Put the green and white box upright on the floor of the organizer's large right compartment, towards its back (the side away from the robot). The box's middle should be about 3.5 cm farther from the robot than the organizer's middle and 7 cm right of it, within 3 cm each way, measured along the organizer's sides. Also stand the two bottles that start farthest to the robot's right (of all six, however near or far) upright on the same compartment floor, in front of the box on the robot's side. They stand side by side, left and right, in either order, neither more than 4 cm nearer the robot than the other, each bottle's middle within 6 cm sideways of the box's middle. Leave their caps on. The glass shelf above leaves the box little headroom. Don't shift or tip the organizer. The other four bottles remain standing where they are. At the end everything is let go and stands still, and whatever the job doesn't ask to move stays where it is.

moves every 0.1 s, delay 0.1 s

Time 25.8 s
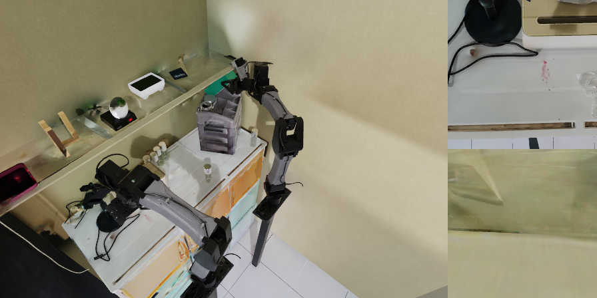C548 R503658498419514557558502581062 L425682348467589532568499574092

R505506489
R506506487500500502490
R506506485
R510505485501499505490
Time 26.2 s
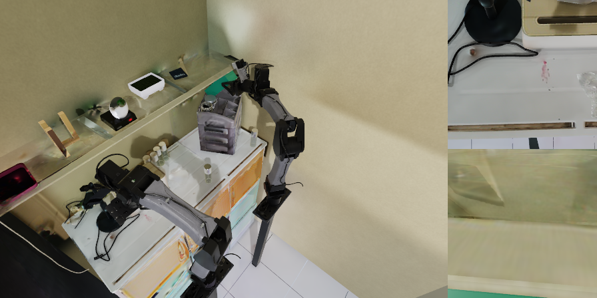C548 R504658496419512558558500581062 L425682348467589532568499574092

R514504486502499507490
R518502487504499509490
R518498486505499511490
R518491484506498509490
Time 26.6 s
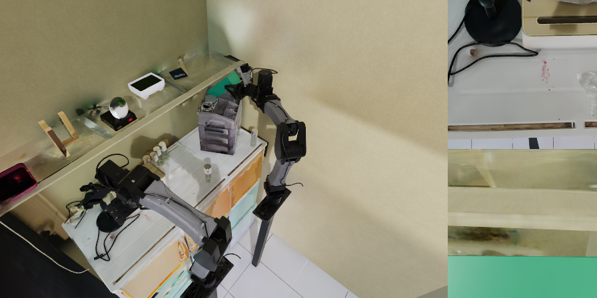C548 R509660494420504560560501580062 L425682348467589532568499574092

R518485482505499507490
R519478481504500505490
R520477479502502504490
R522478476499505502490
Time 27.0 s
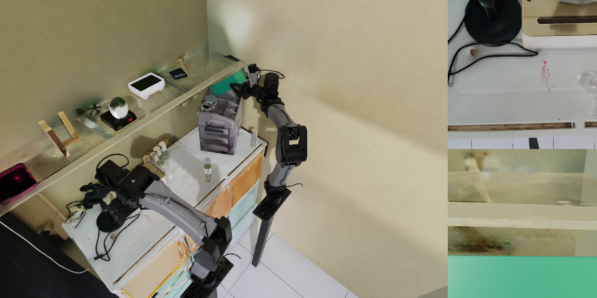C548 R514655492422496562562499578062 L425682348467589532568499574092

R523480476496507500490
R520483471492508498490
R518484468489509497490
R512490467488509496490
